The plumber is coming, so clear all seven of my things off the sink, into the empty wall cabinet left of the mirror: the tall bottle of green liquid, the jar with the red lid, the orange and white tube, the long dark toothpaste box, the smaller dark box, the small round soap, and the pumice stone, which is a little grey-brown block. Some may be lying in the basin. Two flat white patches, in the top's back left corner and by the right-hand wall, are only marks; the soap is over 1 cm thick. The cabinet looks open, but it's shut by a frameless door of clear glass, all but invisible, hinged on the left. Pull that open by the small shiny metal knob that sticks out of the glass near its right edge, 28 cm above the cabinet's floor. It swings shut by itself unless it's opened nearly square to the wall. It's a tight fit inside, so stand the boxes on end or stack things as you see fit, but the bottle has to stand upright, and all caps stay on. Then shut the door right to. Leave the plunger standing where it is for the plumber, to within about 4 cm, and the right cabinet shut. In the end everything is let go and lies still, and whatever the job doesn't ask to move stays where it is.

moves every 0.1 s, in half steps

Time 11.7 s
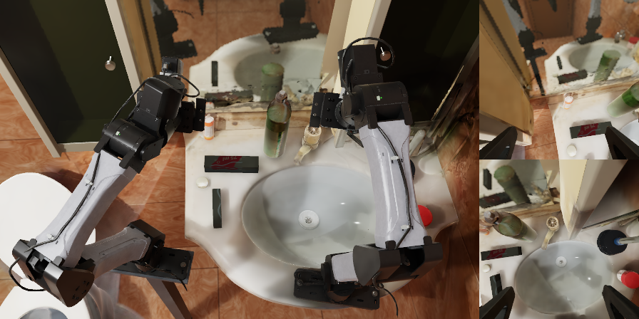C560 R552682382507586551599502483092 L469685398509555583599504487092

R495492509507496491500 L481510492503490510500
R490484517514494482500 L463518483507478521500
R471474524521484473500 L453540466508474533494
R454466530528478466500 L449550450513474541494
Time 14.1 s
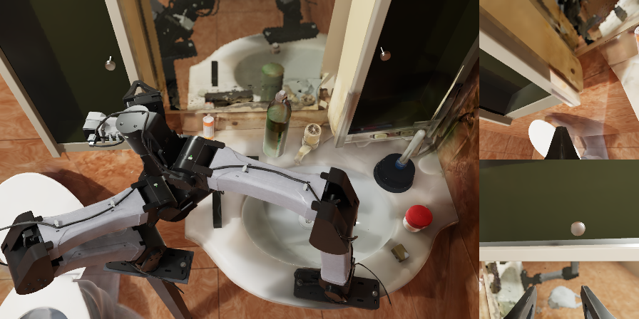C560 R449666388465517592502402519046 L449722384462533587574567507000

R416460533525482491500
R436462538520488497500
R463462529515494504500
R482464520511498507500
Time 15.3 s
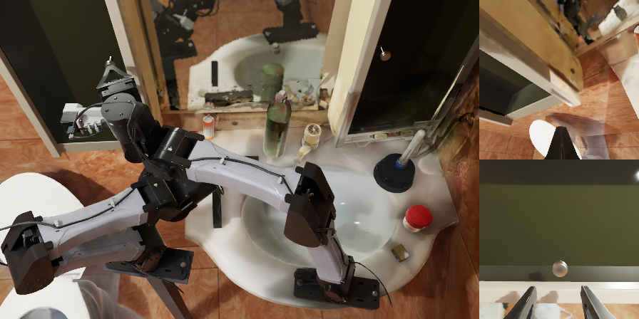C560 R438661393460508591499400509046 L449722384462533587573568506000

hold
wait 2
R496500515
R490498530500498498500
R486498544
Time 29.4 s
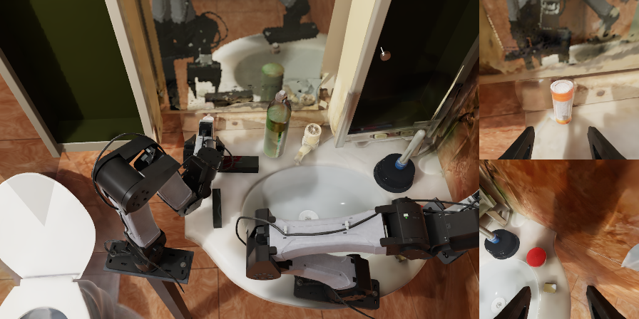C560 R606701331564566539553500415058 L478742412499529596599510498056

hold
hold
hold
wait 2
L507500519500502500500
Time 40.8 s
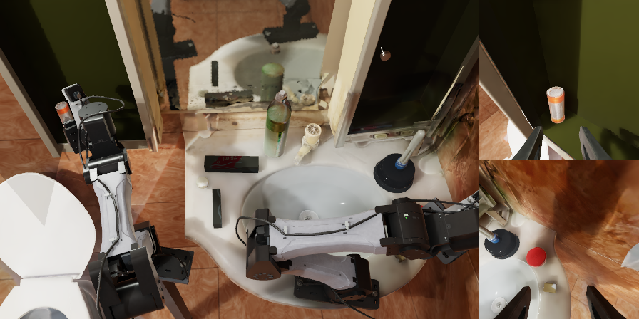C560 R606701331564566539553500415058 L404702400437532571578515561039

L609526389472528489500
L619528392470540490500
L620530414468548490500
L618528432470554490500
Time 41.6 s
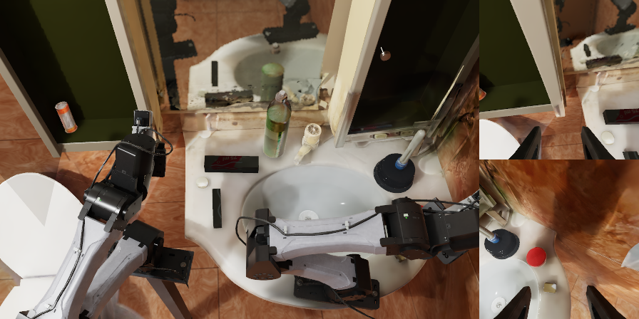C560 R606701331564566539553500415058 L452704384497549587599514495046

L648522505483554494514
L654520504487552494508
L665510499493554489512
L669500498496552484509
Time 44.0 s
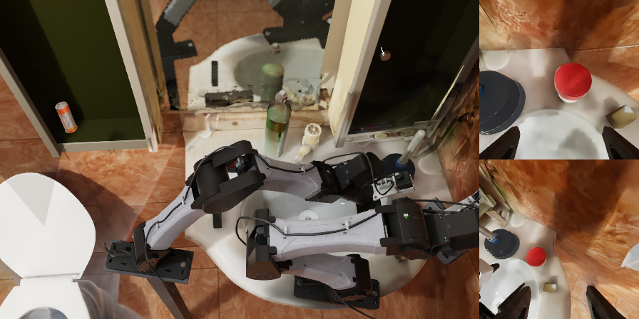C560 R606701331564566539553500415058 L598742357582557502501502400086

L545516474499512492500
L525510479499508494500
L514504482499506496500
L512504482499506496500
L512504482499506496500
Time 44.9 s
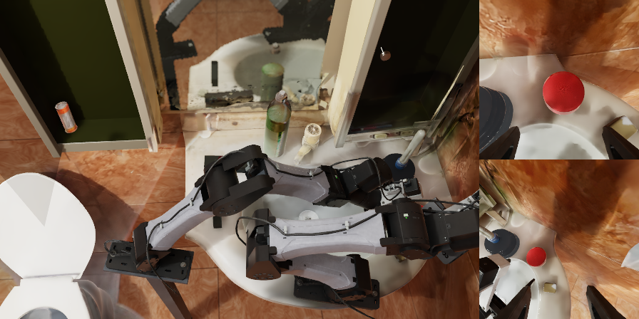C560 R606701331564566539553500415058 L602744354583555498497502400086

hold
hold
hold
L512504500
L526510497
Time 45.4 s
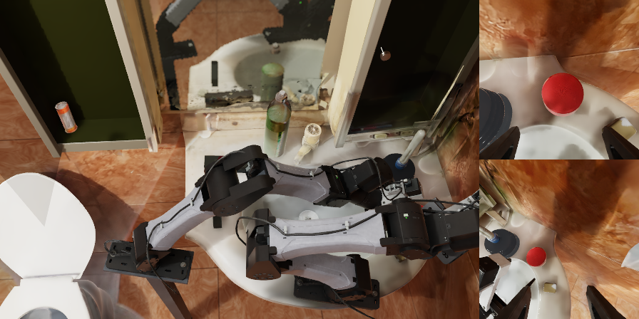C560 R606701331564566539553500415058 L604743354584554498496502400086

L544520494
L549534488
L541542489499498506500
L529548494499496510500
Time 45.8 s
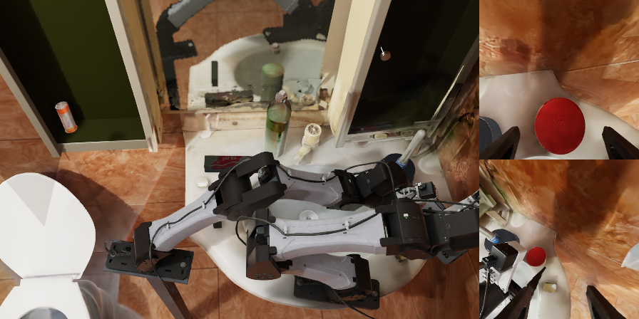C560 R606701331564566539553500415058 L613745352586550496494503400086

L518546502498494512500
L515542506498492512500
L509538507500492512500
L507536505500492512500
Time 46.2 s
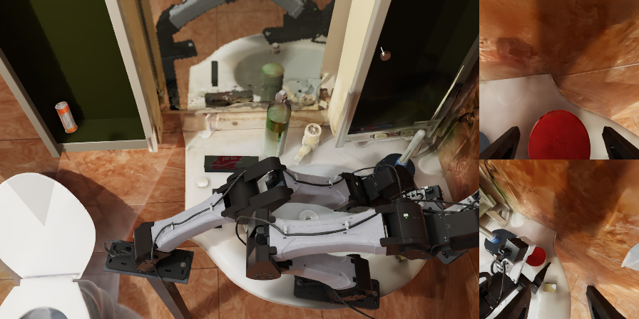C560 R606701331564566539553500415058 L618747352587550496493503400086

L498534502498494512494
L492532503498494512494
L487530506498492512489
L487528508498492512489
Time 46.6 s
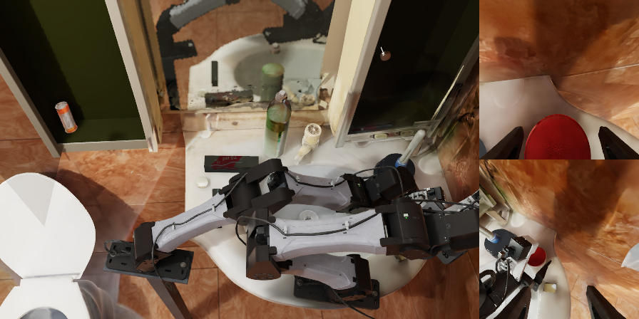C560 R606701331564566539553500415058 L619748352586550495493503400076

L487528508500492512489
L487526508498492512489
L489526506498492512489
L490520503499494510489
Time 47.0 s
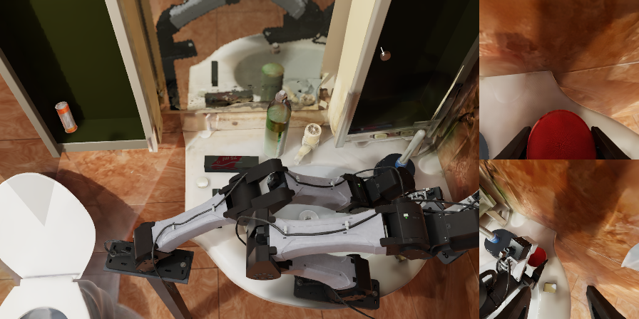C560 R606701331564566539553500415058 L618750352585552497495503400061

L494516501499496506489
L494514501499498506489
L494514501499498504494
L494514501499500504494
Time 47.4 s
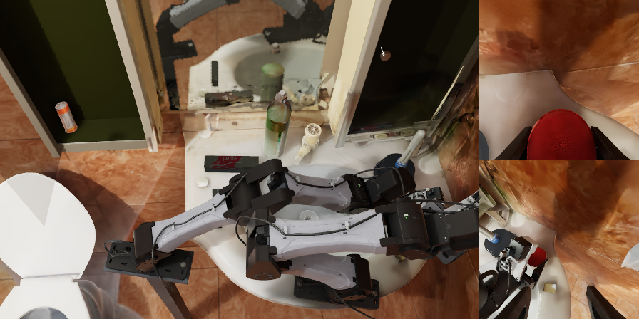C560 R606701331564566539553500415058 L618750352585553498496502400060

L494514501499500504494
L494512501499500504504
L494512501
L494512499
L494512501
L494512501
L496512499
L494496499
L492482499499500508500
L492450499499500506500
L492420499
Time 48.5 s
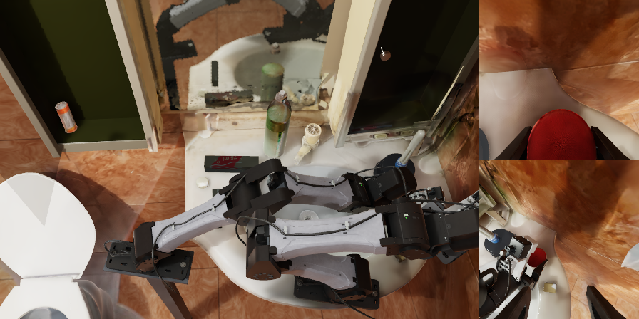C560 R606701331564566539553500415058 L617750352583556497496501400060

L477398511498498502500
L461374523498496500500
L427354540498492498500
L400334555497488494500
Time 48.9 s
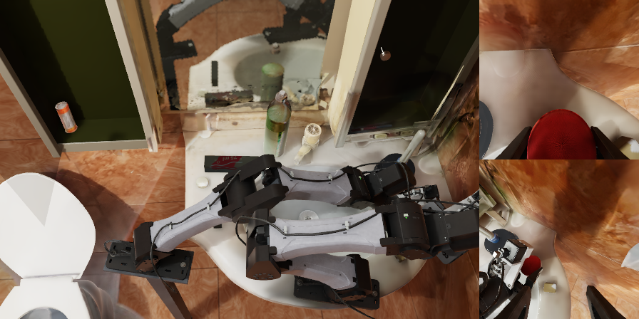C560 R606701331564566539553500415058 L610750352575566496497498400060

L380318572498482488500
L379302576501480480500
L375308565503482475500
L372324553503482475500
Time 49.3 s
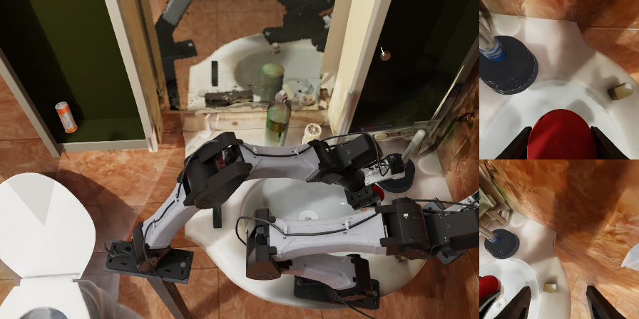C560 R606701331564566539553500415058 L586739363568574502510494401060

L367346546503482477500
L362364542503482477500
L358374541505482477500
L356380539505482477500
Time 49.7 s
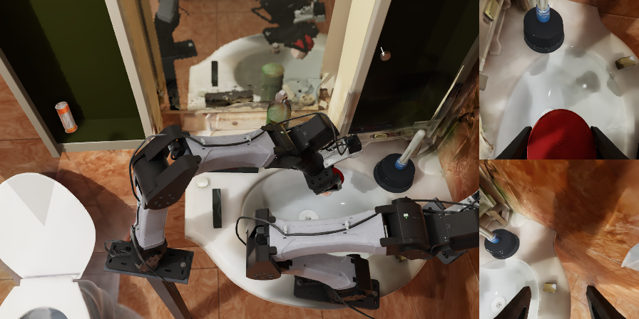C560 R606701331564566539553500415058 L557729371563577510525492404060

L357386533507482475500
L358392528507482475500
L355402521509484475500
L355410517509484477500
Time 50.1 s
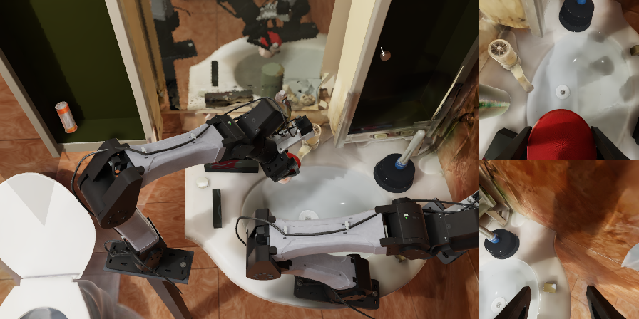C560 R606701331564566539553500415058 L530722377561577519541490409060

L354418511511484476500
L355424505513484478500
L355434499518484480500
L356440494520484481500
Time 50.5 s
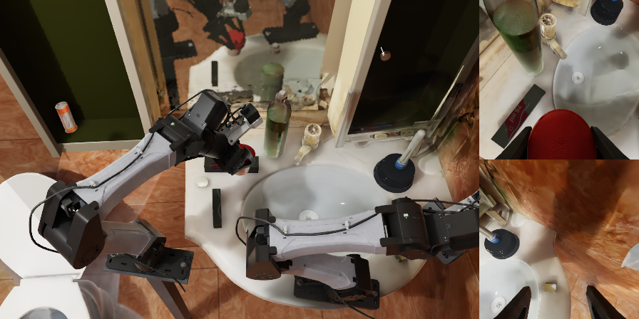C560 R606701331564566539553500415058 L502717381557576530558489419060

L358446490522482483500
L359450486524480485500
L363456484528476486500
L364462481531472490500
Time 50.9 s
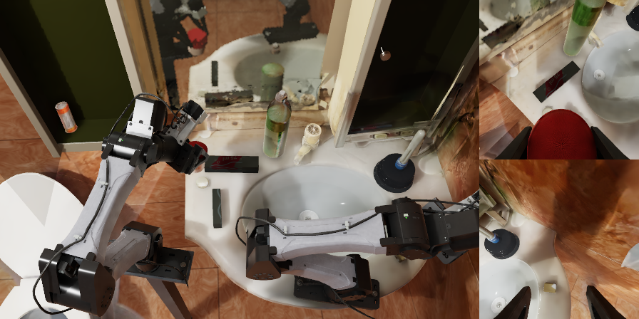C560 R606701331564566539553500415058 L474714382548574547577490437060

L374466480534470496500
L383468483536468499500
L375468498539462505500
L363464514542454511500
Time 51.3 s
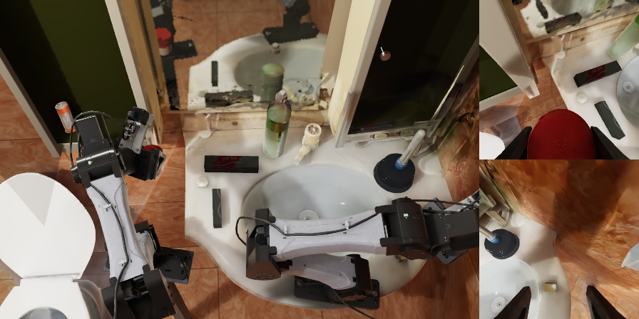C560 R606701331564566539553500415058 L447714380527571565594493468060

L351464529541450517500
L344466542539450521500
L361470560535462520500
L372468573533470522500
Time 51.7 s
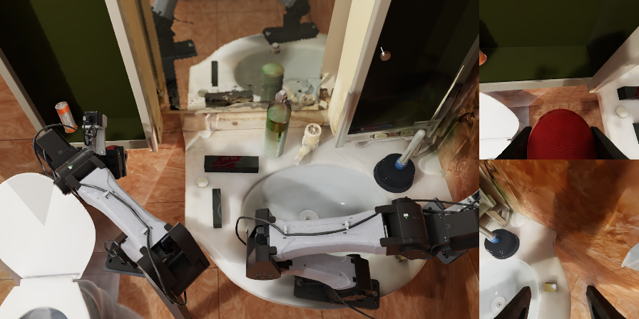C560 R606701331564566539553500415058 L424717383505570571600493500060

L413462576531486522500
L441462572529494522500
L463456555527500523500
L475450542527502525500
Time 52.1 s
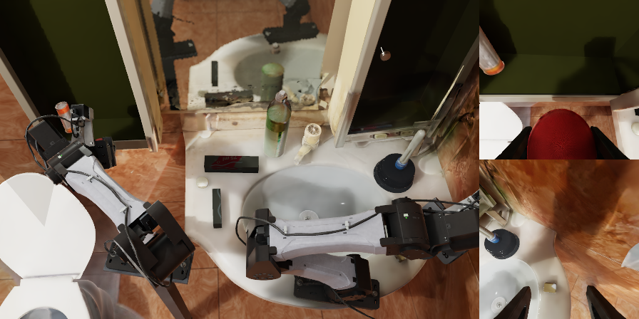C560 R606701331564566539553500415058 L417720389502570571600492505060

L480448531527502523500
L484448528527504523500
L485450526527504523500
L487450526525504523500
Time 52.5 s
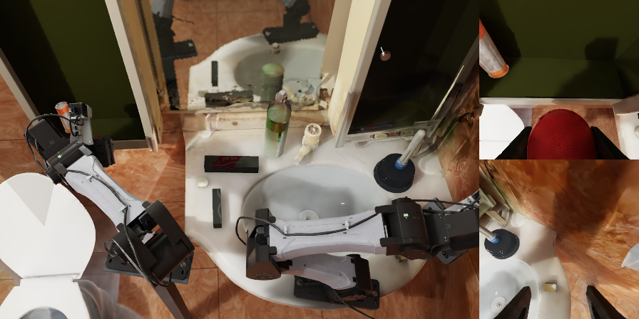C560 R606701331564566539553500415058 L416719390500569572600493506060

L489452524525504521500
L490458519520504518500
L490470515516504512500
L493482511511504507500
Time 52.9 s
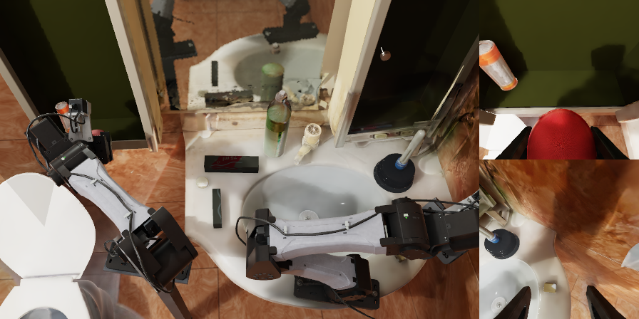C560 R606701331564566539553500415058 L415715392496563577600500505060

L497488508507502505500
L499492506
hold
hold
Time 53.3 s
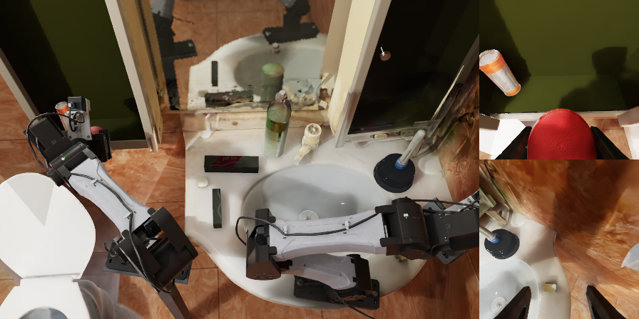C560 R606701331564566539553500415058 L414713393495561579600502505060

hold
hold
L493496521502498502500
L484492544504492503500
L485494569502494504500
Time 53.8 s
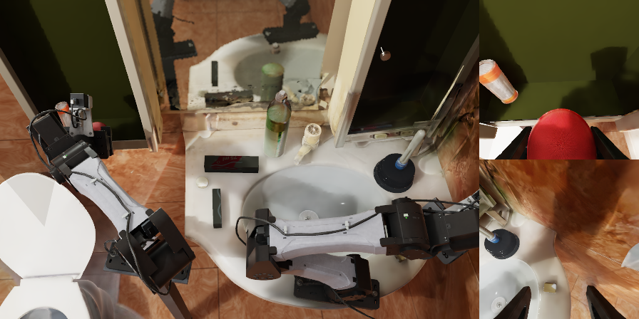C560 R606701331564566539553500415058 L415712396496560580600503503060

L482502581500492502500
L481502585498492502500
L477490588501490506500
L474486576503490508500
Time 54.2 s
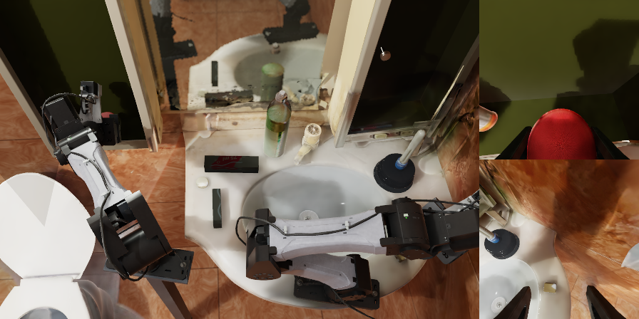C560 R606701331564566539553500415058 L419717408502563578600499498060

L472484564505490509500
L471494538505490509500
L471502524503490508500
L474506514503490508500
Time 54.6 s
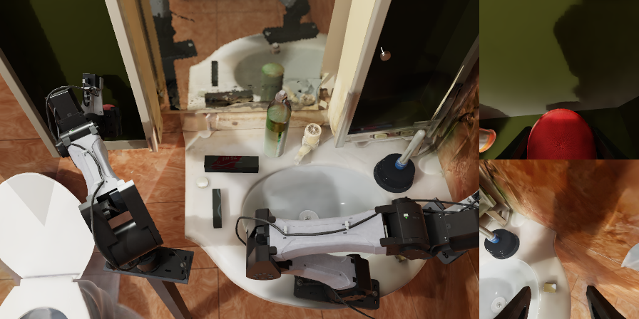C560 R606701331564566539553500415058 L418717413501561580600501498060

L477518507499490504500
L478522503496490502500
L480520503494490503500
L480514505494490503500
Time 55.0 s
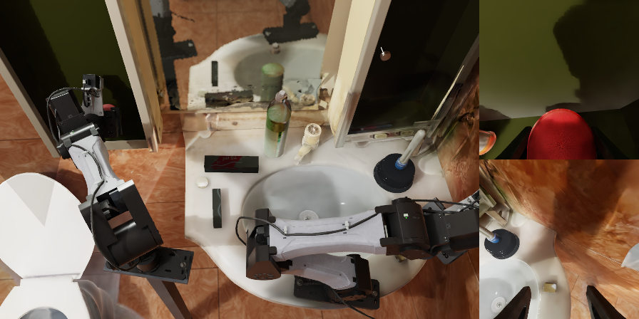C560 R606701331564566539553500415058 L418718413500560580600501499060

L478514503494490503500
L480514503494490503500
L480514503494490503500
L482512502496492502500
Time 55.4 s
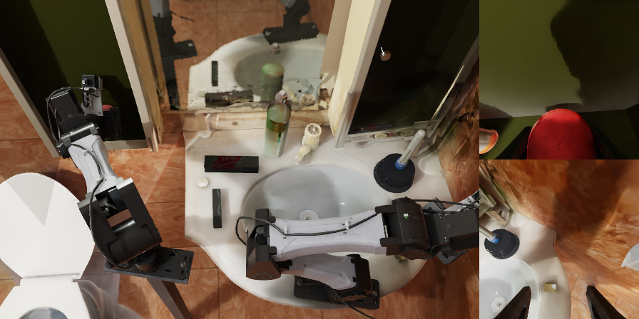C560 R606701331564566539553500415058 L416719414498561579600502501060

L488506502498494502500
L492500501
L496500501
hold
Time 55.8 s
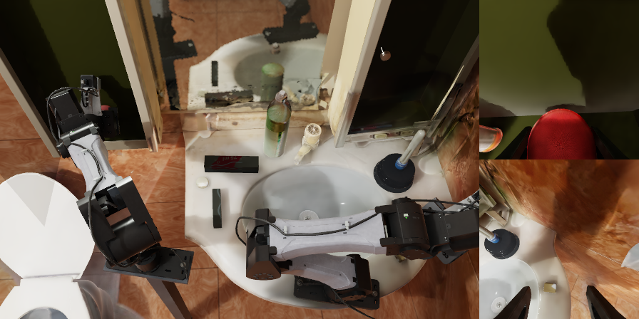C560 R606701331564566539553500415058 L415719414496562579600503503060

hold
hold
hold
L502502500500502500514
L502502500500502500511
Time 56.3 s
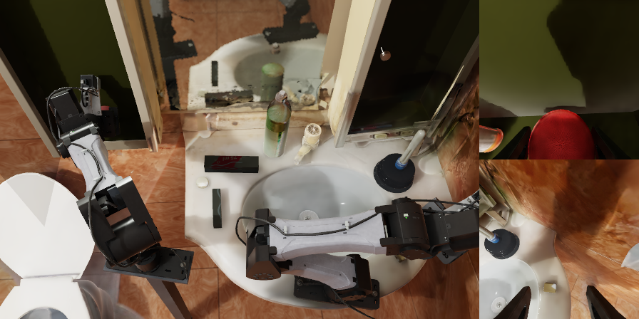C560 R606701331564566539553500415058 L415719414495561579600503503063

L502502500500502498507
L504504498
L505506495
L506506497
L506506497
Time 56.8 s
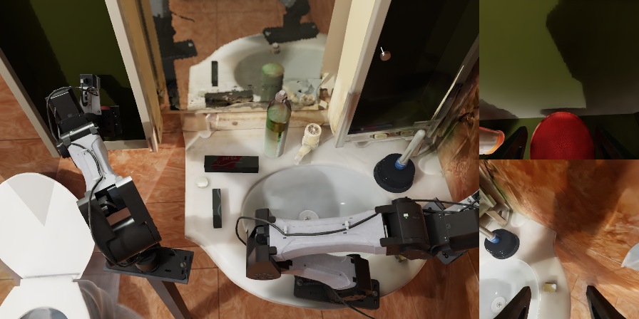C560 R606701331564566539553500415058 L414719414495560580600504503071

L508506497
L512496482496504499500
L514488466496506497500
L515472448496508499500
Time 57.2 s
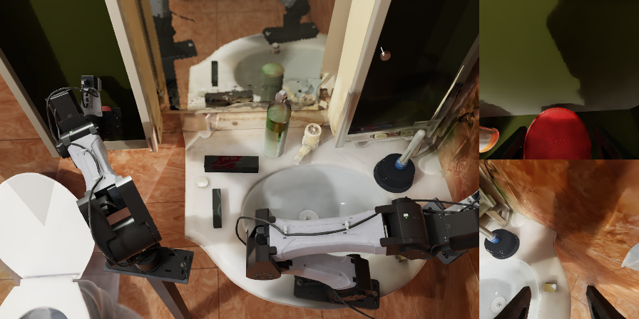C560 R606701331564566539553500415058 L416720413498562578600501502071

L514452434500508500500
L512434424502506502500
L514424420
L530426418502506502500
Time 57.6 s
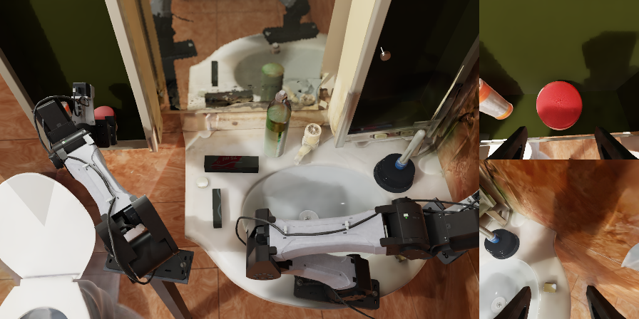C560 R606701331564566539553500415058 L415712402497562579600501502071

L551436413500508498500
L589456412499512494500
L611470411499514490500
L636480428505522489500
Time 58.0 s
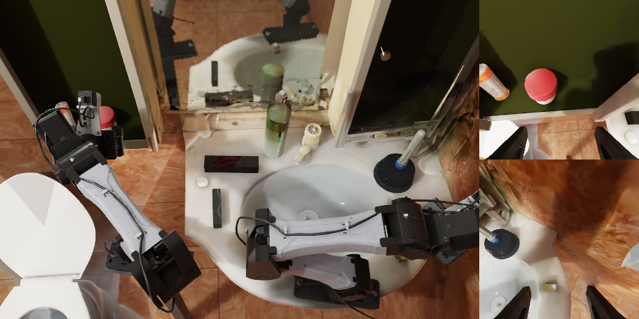C560 R606701331564566539553500415058 L426704390500559581600502498071

L650492444510530487500
L659504467516540482505
L651506482521542479505
L642496510529542478508
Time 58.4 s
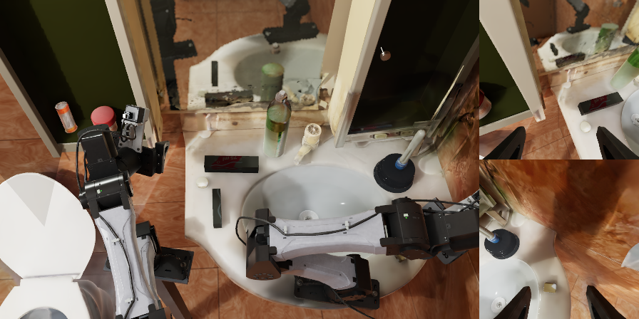C560 R606701331564566539553500415058 L456704384531550581594497466075

L636482537542542478505
L629480560546534478507
L625478575549528475505
L615480580547520474500
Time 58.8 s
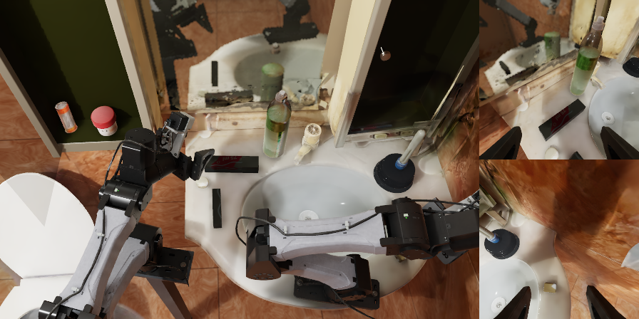C560 R606701331564566539553500415058 L482711387560538571578493438083

L607482581547514474500
L598478572547508474500
L593470563547508474500
L586468555543504474500
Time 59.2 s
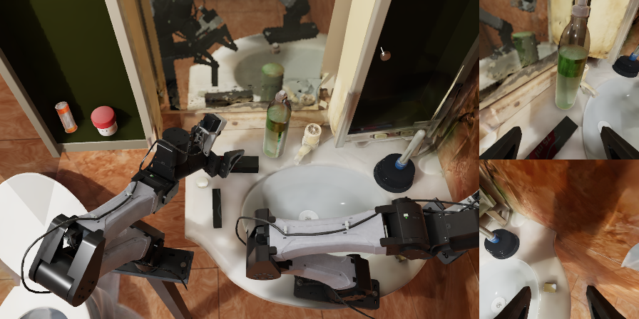C560 R606701330564566539553500415058 L499722394570532564569494427083

L579476550537502477500
L570474545532500480500
L562478544526498483500
L550472542522496485500
